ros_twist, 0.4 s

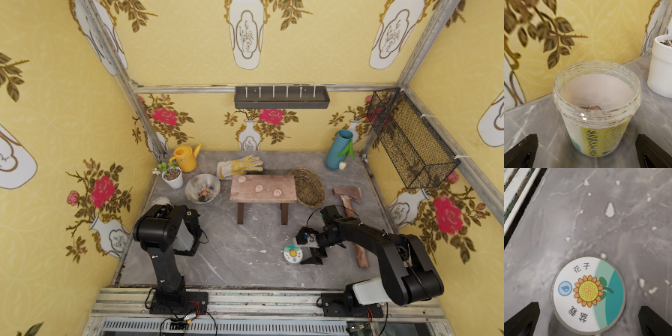R 181 -145 34, -12 71 -69, 99 16 -1, 88. L 324 422 46, 55 81 -21, 83 -56 -3, 88. Camera -95 25 890, 63 3 -77, 1 -100 -2

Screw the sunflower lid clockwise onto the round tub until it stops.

right_twist: {linear: {x: -0.040, y: 0.033, z: -0.054}, angular: {x: -0.06, y: 0.06, z: 0.08}}
right_gripper: {position: 0.088}
left_twist: {linear: {x: 0.025, y: 0.069, z: -0.037}, angular: {x: 0.00, y: 0.05, z: 0.10}}
left_gripper: {position: 0.088}
